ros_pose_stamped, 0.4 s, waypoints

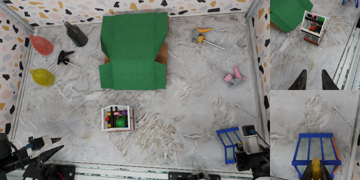R 148 -460 89, 49 10 -87, 21 -98 0, 16. L 130 187 187, 41 -68 -61, -86 -51 0, 26. Camera 146 -210 844, 27 18 -95, 4 -98 -17
right_pose: {position: {x: 0.1478, y: -0.4601, z: 0.0891}, orientation: {x: -0.961, y: -0.102, z: -0.256, w: 0.025}}
right_gripper: {position: 0.0156}
left_pose: {position: {x: 0.1302, y: 0.1872, z: 0.1875}, orientation: {x: 0.781, y: -0.443, z: 0.384, w: 0.217}}
left_gripper: {position: 0.0262}

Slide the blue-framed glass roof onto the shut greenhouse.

right_pose: {position: {x: 0.1482, y: -0.4595, z: 0.1116}, orientation: {x: -0.961, y: -0.102, z: -0.255, w: 0.031}}
right_gripper: {position: 0.0000}
left_pose: {position: {x: 0.1299, y: 0.1872, z: 0.1872}, orientation: {x: 0.781, y: -0.443, z: 0.383, w: 0.217}}
left_gripper: {position: 0.0267}
